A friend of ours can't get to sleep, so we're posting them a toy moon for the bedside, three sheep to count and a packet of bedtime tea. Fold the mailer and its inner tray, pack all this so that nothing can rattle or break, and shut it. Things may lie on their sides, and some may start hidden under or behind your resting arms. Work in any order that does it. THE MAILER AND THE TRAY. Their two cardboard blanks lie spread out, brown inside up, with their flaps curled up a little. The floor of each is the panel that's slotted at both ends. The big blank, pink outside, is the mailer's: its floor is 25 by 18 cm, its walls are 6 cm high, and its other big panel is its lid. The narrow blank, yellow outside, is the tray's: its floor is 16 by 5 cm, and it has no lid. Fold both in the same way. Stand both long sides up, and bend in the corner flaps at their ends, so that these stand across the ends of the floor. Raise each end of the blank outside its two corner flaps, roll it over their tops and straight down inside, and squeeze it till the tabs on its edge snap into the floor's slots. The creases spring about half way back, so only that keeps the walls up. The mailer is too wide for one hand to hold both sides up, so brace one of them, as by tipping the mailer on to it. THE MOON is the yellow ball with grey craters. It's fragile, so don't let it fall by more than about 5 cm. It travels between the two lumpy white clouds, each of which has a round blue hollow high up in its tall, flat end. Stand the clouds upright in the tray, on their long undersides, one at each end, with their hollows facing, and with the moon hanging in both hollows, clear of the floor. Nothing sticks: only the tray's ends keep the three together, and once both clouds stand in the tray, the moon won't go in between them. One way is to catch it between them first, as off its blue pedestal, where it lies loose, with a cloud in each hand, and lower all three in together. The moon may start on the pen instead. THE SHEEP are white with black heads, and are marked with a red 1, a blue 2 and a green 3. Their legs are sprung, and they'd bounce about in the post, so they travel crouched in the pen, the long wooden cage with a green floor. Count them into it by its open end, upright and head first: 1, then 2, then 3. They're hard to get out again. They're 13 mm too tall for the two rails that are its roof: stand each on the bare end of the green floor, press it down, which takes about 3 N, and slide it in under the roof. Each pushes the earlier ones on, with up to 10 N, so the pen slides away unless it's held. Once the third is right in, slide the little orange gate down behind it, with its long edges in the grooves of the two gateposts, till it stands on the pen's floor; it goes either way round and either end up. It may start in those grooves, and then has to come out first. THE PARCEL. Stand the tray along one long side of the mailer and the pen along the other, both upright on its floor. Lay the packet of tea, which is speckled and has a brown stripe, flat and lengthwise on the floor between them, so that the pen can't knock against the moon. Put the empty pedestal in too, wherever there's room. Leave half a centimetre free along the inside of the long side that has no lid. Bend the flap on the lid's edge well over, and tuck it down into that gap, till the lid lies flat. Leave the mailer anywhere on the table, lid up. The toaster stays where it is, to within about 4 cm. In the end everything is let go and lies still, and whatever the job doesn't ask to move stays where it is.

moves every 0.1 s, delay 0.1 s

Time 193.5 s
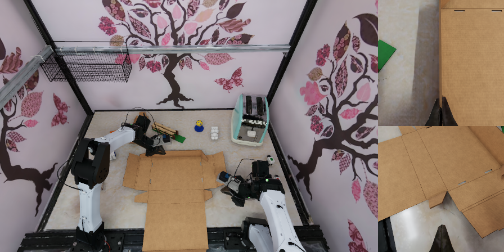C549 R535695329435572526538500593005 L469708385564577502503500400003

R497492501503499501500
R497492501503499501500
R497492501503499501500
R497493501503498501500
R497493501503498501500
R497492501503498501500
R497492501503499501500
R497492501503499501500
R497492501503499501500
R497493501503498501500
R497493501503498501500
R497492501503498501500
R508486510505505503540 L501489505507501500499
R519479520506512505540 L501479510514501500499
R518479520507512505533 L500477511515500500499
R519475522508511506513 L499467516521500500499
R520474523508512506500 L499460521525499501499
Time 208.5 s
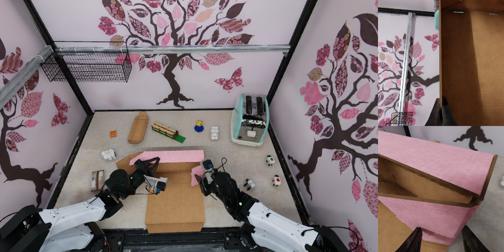C549 R512690349455542579587500549052 L469672355562510578501599487003

R503482523506531505500 L502533492485504508499
R504483523506532506500 L503534491487505508499
R506485522505532506500 L503534490488505508499
R509486521505531506500 L504534489488506508499
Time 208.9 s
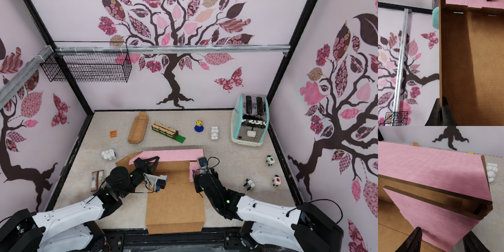C549 R511691353477542588596498526052 L468672356561512579501599485003

R510486517505525505500 L504534489488506508499
R512486515506519504500 L504534489488506508499
R512487515506515504500 L504533488488506508499
R512487516506513503500 L505533488488506508499
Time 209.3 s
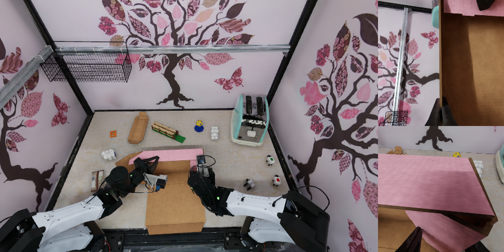C549 R511690355487542590599499515052 L468672356560512579501599484003

R512487518506513503500 L504534488489506508499
R513487518505512503500 L505534488489506508499
R512487516505511503500 L505534488489507508499
R511487513506510502500 L505534488489507508499
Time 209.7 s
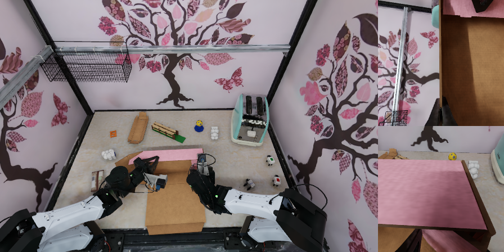C549 R512690357490542590599499511052 L468672356560512579501599484003

R509487511506509502500 L505533488489507508499
R509487511506509502500 L505534488489507508499
R509487511506509502500 L505534488489507508499
R509487511506508502500 L505534488489507508499
R509487511506508502500 L505534488489507508499
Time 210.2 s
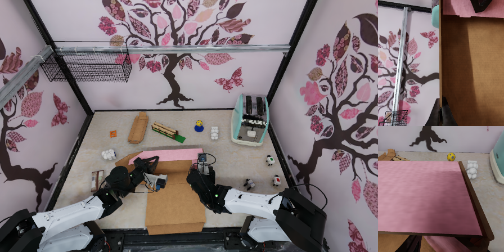C549 R512690357491541591599499510052 L468672356560512579501599484003

R508487510505508502500 L505534488489507508499
R508487510505508502500 L505534488489507508499
R508487510505507502500 L505533488489507508499
R508488509506507502500 L505534488489507508499
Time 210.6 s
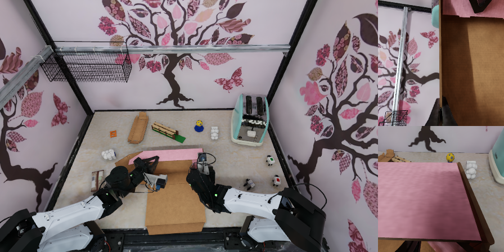C549 R512690358492542591600499509052 L468672356560512579501599484003

R508488509506507502500 L505534488489507508499
R508488509506507502500 L505533488489507508499
R508488509506507502500 L505533488489507508499
R508488509506507502500 L505533488489507508499
R508488509506507502500 L505533488489507508499
R507488508505506502500 L505533488489507508499
R505489506504505502500 L505533487489507508499
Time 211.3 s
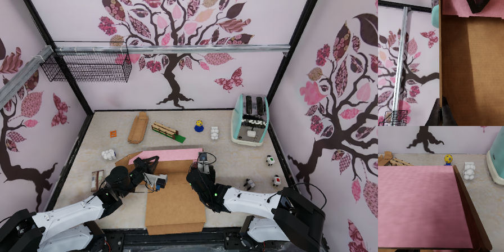C549 R513689359494540592600500507052 L468672356560512579501599484003

R504491504503504501500 L505533487489507508499
R504492503503503501500 L505533488489507508499
R504493503503503501500 L505533488489507508499
R504494502502503501500 L505533488489507508499
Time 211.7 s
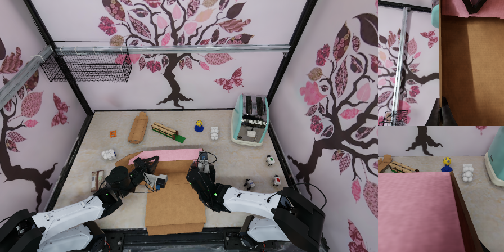C549 R513689359494539592600501506052 L468672356560512579501599484003

R504495502502503500500 L505533488489507508499
R504495502502503500500 L505533487489507508499
R504495502502503500500 L505533488489507508499
R507495502502503500460 L505533488489507508499
R510495503502503500460 L505533488489507508499
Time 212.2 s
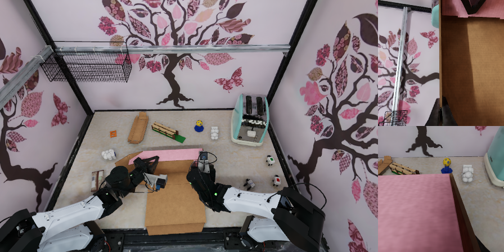C549 R514688360495537593600501505031 L469672355561512578501599484003

R510497502501502499460 L504533489489506508499
R505499499500500499479 L503533489489505508499
R501500497499499500491 L503531489490505508499
R501500497499498500492 L503530489490505508499
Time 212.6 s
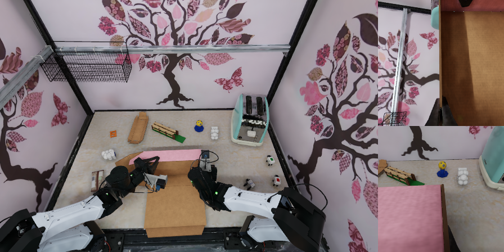C549 R516687361498536593600500502009 L468672356561513578501599483003

R500500497499498500492 L503524491492505506499
R500500497499498500492 L503519492494504505499
R501500497 L502515493495504504499
R501500497 L502515493495504504499
R501500497 L502512494496503503499
R501501497 L502509494497503503499
R501501497 L502506495498503502499
R501501497 L502503496499503501499
R501501497 L502500497500502501499
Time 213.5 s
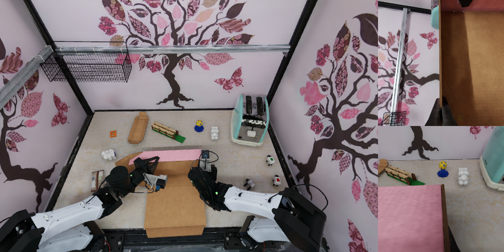C549 R516687361497537593600500503009 L468672355561513578501599483003

R501501497 L502500497
R501501498 L502501497
R501501498 L502501497
R501501498 L502501497
R501501497 L502501497
R501501497 L502501497
R501501498 L502501497
R501501498 L502500497
R501502498 L502500497
R501501498 L502500498
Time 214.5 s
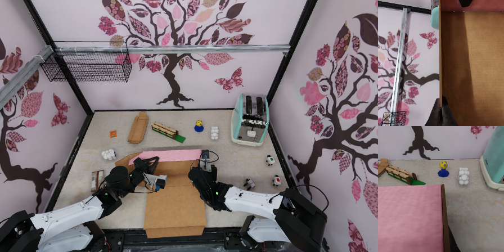C549 R515687361497537593600500504009 L468672355561513578501598483003

R501501498 L502500498
R502501498 L503500498
R502501498 L501499499500501500525
R502501498 L500499501500500500525
R501501498 L500498495501500499518
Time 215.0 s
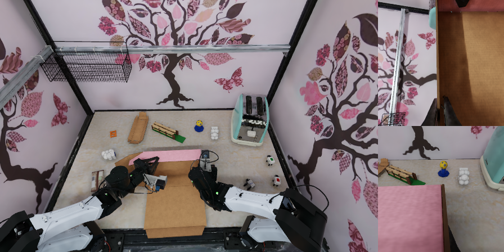C549 R516687361497537593600499503009 L468675354562518577497598480024

R500502498 L500490491503499497500
R499502498 L497490477502498496500
R499503498 L493491466501496495500
R498503498 L491492472500495495500
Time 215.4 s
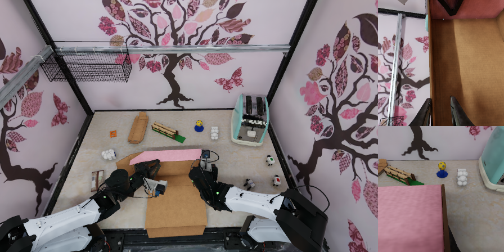C549 R517686361498536593600499502009 L470674346565518574496598480026

R497504497 L475494487494488492500
R494505496498497502492 L461490500490482489500
R493506496498496502492 L451489504487479486500
R492506495498496501492 L448490505484478485500
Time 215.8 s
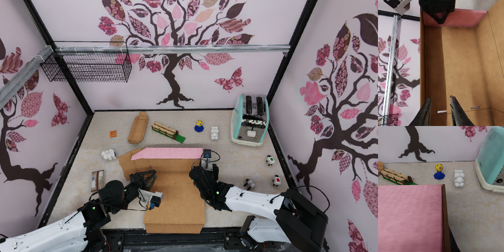C549 R518686362501535594600499500009 L463675339562523575500596471026

R492506495498496501492 L448495506482478486500
R493507495497496501492 L451494504482480486500
R492500491492495500492 L452487503483481485500
R492492487486495499492 L455484501485483484500
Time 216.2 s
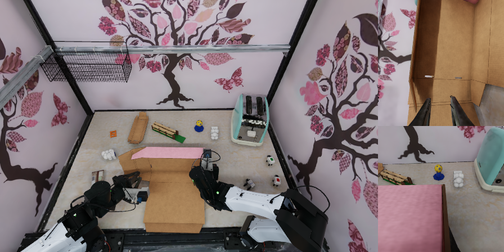C549 R518685362502535594600499499009 L445679339546536581514587453026

R491495488479495499492 L458484499485484484500
R490504488474494500492 L461485497486486484500
R494524487468494497492 L463484496487488485500
R496537484464493495492 L465482496488489485500
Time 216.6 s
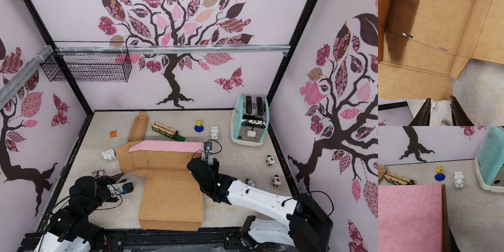C549 R518678362502549587600502497009 L427681338532552579537570439026

R494540483463493495492 L474482497490491486500
R493539482463493497492 L482483498490493488500
R492535481464493498492 L489485499490494489500
R492533480464493499492 L490485500491492491500
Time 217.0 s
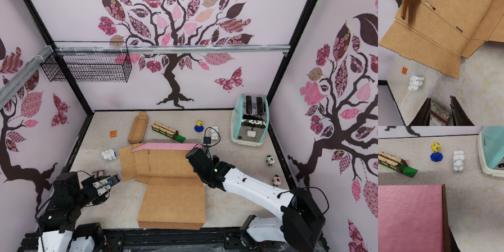C549 R518683363503568573600498497009 L420682335530563572551553432026

R492531479464494499492 L491486500491489492500
R492530477463494500492 L493488500491487492500
R492533474463494500492 L496490500490484492500
R493536471462494500492 L497492500490482493500
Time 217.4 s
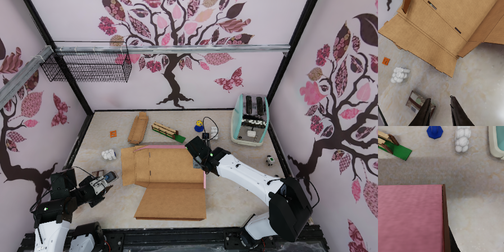C549 R518687363504584554600497497009 L420683331532572562562534429026

R493540467462494500492 L500494500489481494500
R494541465462494501492 L501494501489479494500
R494540463462494501492 L501494503489477495500
R494538463461494502492 L501493505489476495500
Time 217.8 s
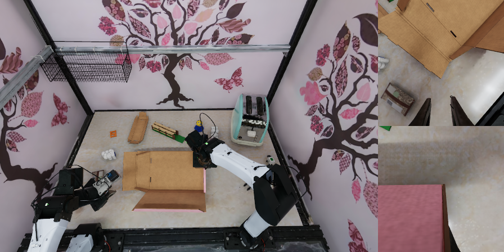C549 R518698361504596528600497497009 L425687324532583546571512431026

R495537460460494501492 L501493506489475494500
R498538456459494500492 L502492508490474494500
R499535455461494499492 L504493508490475493500
R500531455463493499492 L506493508491476493500
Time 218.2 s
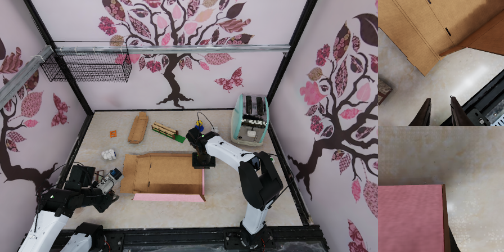C549 R517706360502600506600498497009 L428689320530589534580495441026

R501526459469493498492 L507493509491476493500
R502524461473493498492 L510493509491477493500
R503521462476494498492 L511493510491478493500
R503519464478495498492 L512494510491478492500
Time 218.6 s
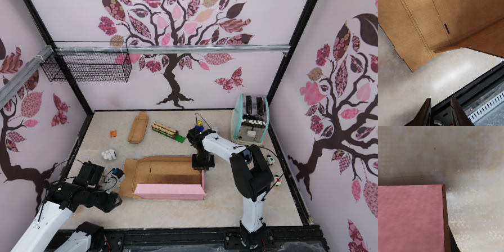C549 R517711358501600493600499499009 L431692316530594518589479460026

R502516466480495497493 L514495509491479491500
R502513467482495497492 L517495508491479490500
R502512467483495497492 L514492511496484492500
R503512468483495497492 L514493512497485492500
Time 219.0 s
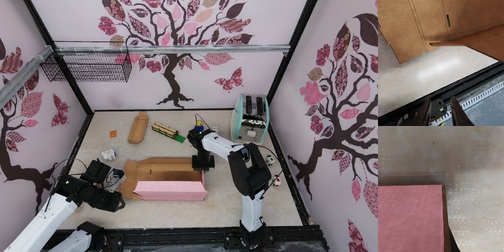C549 R517711358501600491600499499009 L434693313533594507593469479026

R503512468483496497492 L513493512498486492500
R503512468483496497492 L514494512497487492500
R502512468483495497492 L511494514500490494500
R502512468484495497492 L510496514501491495500
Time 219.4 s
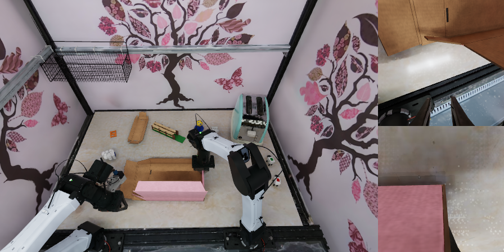C549 R517712358501600490600499499009 L436694312537593502593464490026

R502511468484495497492 L510496513501492495500
R503511468484496497492 L511497512500491494500
R503511468484496497492 L511499511498491494500
R503511468484496497492 L510499512500492495500
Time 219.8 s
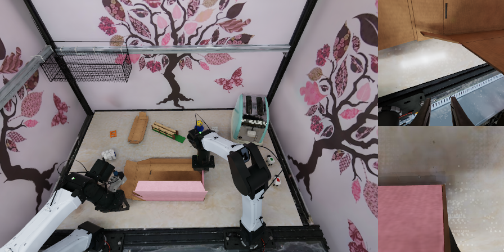C549 R517712358501600490600499499009 L438694311540592498592460498026

R503511468484496497492 L508499513502494497500
R503511468484496497492 L506498515505495498500
R503511468484496497492 L504498516506496498500
R504510471485496497492 L504498517507496498500
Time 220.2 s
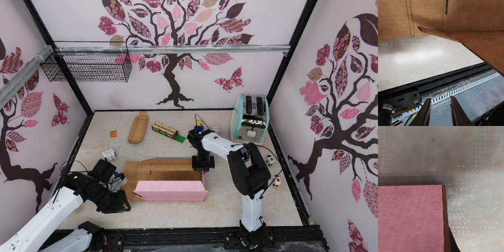C549 R517713356501599487600499500009 L439694310541591495591459503026

R503506475488497498492 L503498517507497498500
R503502482492498498492 L503498517507497499500
R503499487495498498492 L503498517507497499500
R504498488495498498492 L503498517507497499500
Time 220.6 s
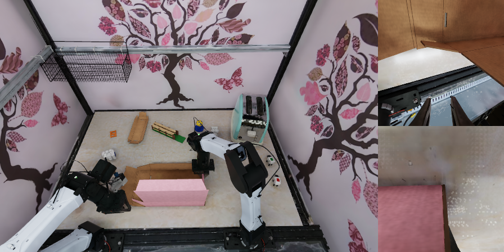C549 R517715353502598481600499502009 L439694309542591495591458504026

R504498488495498498492 L503498518507497499500
R503498487495498498492 L503498518507497499500
R503498487495499498492 L503497518508497499500
R503498488495499498492 L503497518508497498500
R504498488495499498492 L503497518508497498500
R503498488495499498492 L503498517507498499500
R503498488495499498492 L503498517507498499500
R503498487495499498492 L503498517507498499500
R504498488495499498492 L503497518508497499500
R504498488495499498492 L503497518508497499500
R503498488495499498492 L503497518508497499500
R503498487495499498492 L503498518508498499500
R503498488495499498492 L503498518508498499500
R503498488495499498492 L503498517508498499500
R504498487495499498492 L502498516507498499500
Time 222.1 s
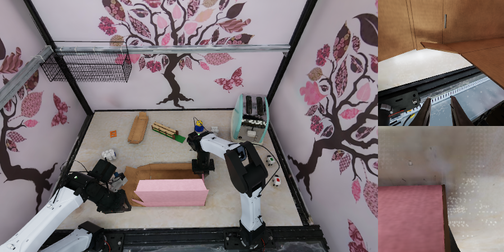C549 R517715353502598481600499502009 L440694310542591495591458504026

R503498487495499498492 L502498516507498499500
R503498488495499498492 L502498515507498499500
R502496486497499499492 L504513517507498499474
R500495484499499500492 L506528520506499499474
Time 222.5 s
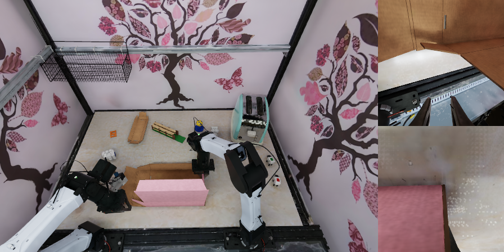C549 R517715353502598481600499502009 L440696310542591495591458504007

R499494484500499500492 L507529521506499500486
R499494486 L507527523508499499500
R499494491 L508526525511498498500
R500497494 L508519533511498498500
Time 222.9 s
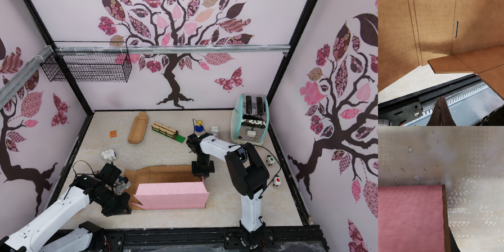C549 R517715351502598481600499503009 L440707310541591492591459505000

R500499496 L509509542510498498500
R500500496 L514499551511498498500
R500500497 L517495554511499497500
R500500497 L522490555513499497500
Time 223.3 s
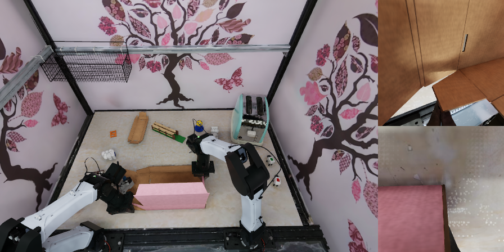C549 R517715351502598481600499503009 L443711317540591490592461506000

R500500497 L524488553513499497500
R500500497 L515482555512498497500
R500500497 L505476557511498497500
R500500497 L497471560511498498500
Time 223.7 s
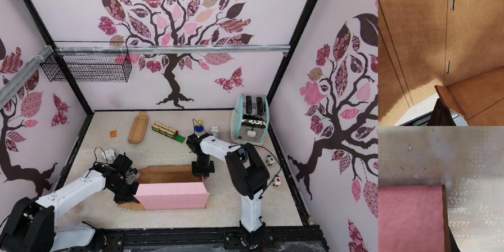C549 R517715351502598481600499503009 L446706329541591494591459505000

R500500497 L495477546510499498500
R500500497 L494481541507501499500
R500500497 L491484539505501500500
R500500497 L490481548505501499500
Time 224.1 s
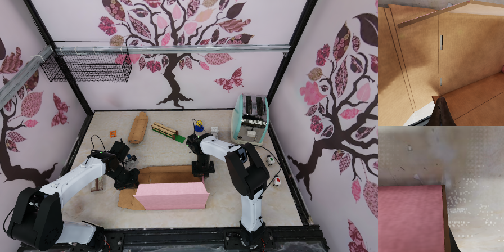C549 R517715351502598481600499503009 L444701341542591496591459505000

R500500497 L491485553506501499500
R500500497 L493491554506502499500
R500500497 L494497554505502500500
R500500497 L495498540505501500500
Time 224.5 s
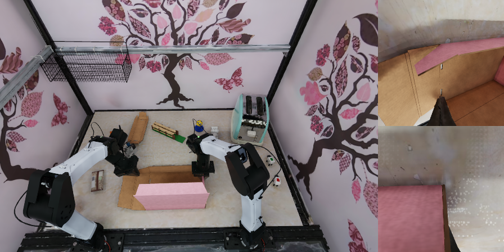C549 R517715351502598481600499503009 L442699353542591496591458505000

R500500497 L495502540506501500500
R500500497 L495507541506500499500
R500500497 L495519537506500499500
R500500497 L496528528506500499500
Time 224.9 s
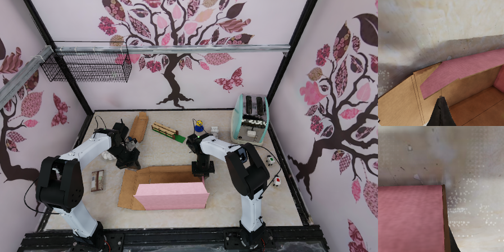C549 R517715351502598481600499503009 L441703361542591495591458505000

R500500497 L500521511507500500500
R500500497 L503514499508500499500
R500500497 L506506494508499499500
R500500497 L509497496509499499500
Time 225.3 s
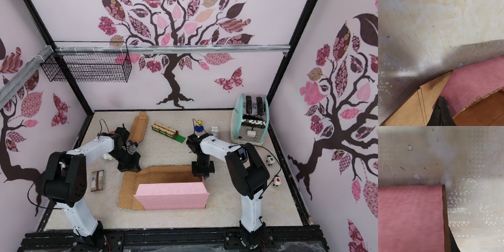C549 R517715351502598481600499503009 L441710357542591493591459505000

R500500497 L511492501510499499500
R500500497 L511493505509498499500
R500500497 L509495506508498499500
R500500497 L508495508507498499500
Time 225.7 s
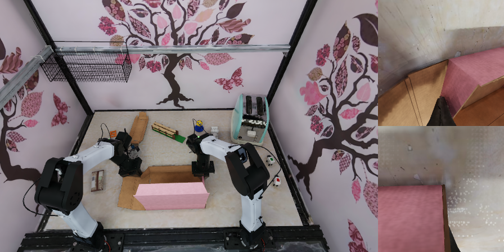C549 R517715351502598481600499503009 L444710353542591495591458503000

R500500497 L508495508507498500500
R500500497 L508495508507498500500
R500500497 L508495507507498500500
R500500497 L506495508507498500500
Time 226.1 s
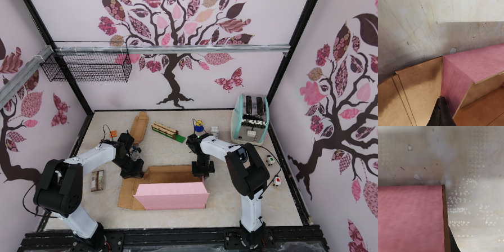C549 R517715351502598481600499503009 L447709351542591494591458503000

R500500497 L504495511507498500500
R500500497 L502496513508498500500
R500500497 L501496514508498500500
R500500497 L501496514508498500500
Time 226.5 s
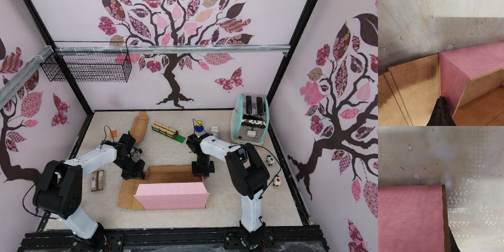C549 R517715351502598481600499503009 L447709350542590494591458504000

R500500497 L501495514508498500500
R500500497 L500495514507498500500
R500500497 L500495513507499500500
R500500497 L500495514508499500500
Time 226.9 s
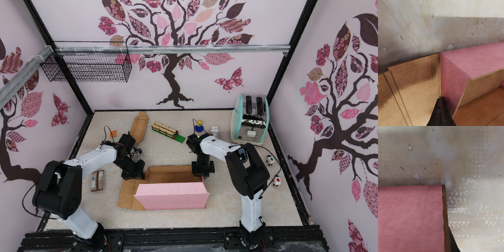C549 R517715351502598481600499503009 L447709350542590494591458504000

R500500497 L501495514508499500500
R500500497 L501495514508499500500
R500500497 L500495514508499500500
R500500497 L500495514508499500500
R500500497 L500495514508499500500
R500500497 L500495514508499500500
R500500497 L501495514508499500500
R500500497 L500496513507499500500
R500500497 L500498510505499500500
R500500497 L499500508504499500500
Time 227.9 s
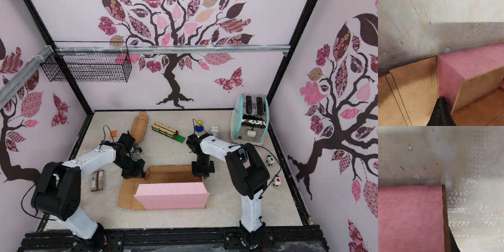C549 R517715351502598481600499503009 L448708351543590498590457503000

R500500497 L499500508503499500500
R500500497 L499499507503499500500
R500500497 L499499507503499501500
R500500497 L500499507503499501500
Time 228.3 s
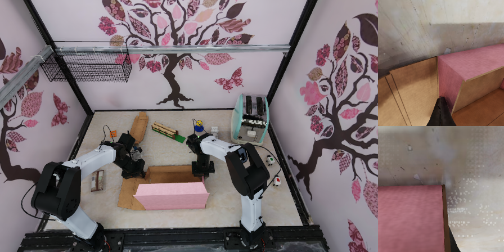C549 R517715351502598481600499503009 L448709352543590498590457503000

R500500497 L499499507503499501500
R500500497 L499499507503499501500
R500500497 L499499507503499501500
R500500497 L489492500503499502540
R500500497 L478484492503498503540
R500500497 L469478485503498504533
R500500497 L474483487501499504513
